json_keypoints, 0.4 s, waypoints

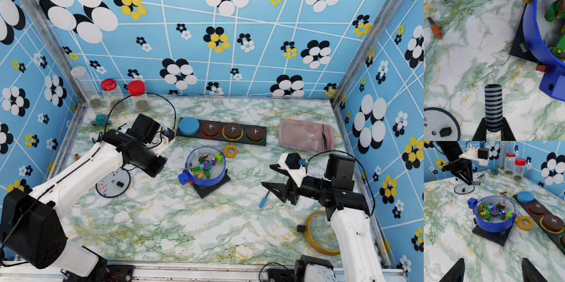R 247 -196 214, 44 83 -34, 88 -47 0, 58. L 316 151 134, 28 -17 -94, -59 -81 -3, 15. Camera -93 -31 884, 56 1 -83, 2 -100 1
{"right": {"points": [194.2, -295.5, 254.1, 212.6, -177.3, 213.7, 281.6, -213.9, 213.6]}, "left": {"points": [281.8, 171.8, 247.0, 305.5, 137.3, 133.2, 325.7, 165.3, 134.2]}}

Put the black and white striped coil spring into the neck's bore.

{"right": {"points": [194.1, -295.3, 254.3, 212.8, -177.3, 214.1, 281.1, -213.5, 213.9]}, "left": {"points": [230.6, 156.0, 232.8, 246.2, 117.5, 119.7, 262.4, 129.4, 119.7]}}
